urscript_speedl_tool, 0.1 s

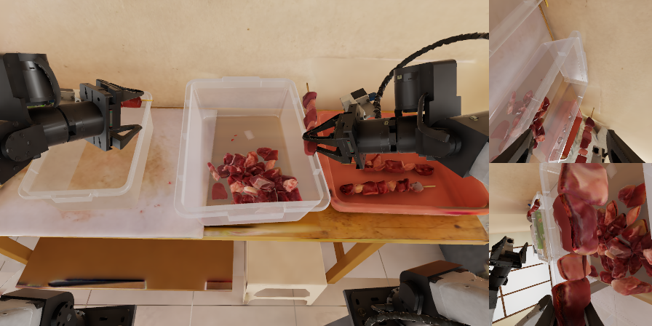R 132 361 333, -79 49 36, 49 87 -10, 22. L -205 341 388, 49 45 75, 22 -89 40, 68. Camera 570, 1 79 61, 100 -2 0

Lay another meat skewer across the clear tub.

speedl(in_tool([-0.066, -0.073, 0.085, 0.42, -0.06, 0.15]), a=5) # right
rq_move(255) # right
speedl(in_tool([-0.096, 0.021, 0.007, -0.33, -0.31, 0.10]), a=5) # left
rq_move(68) # left
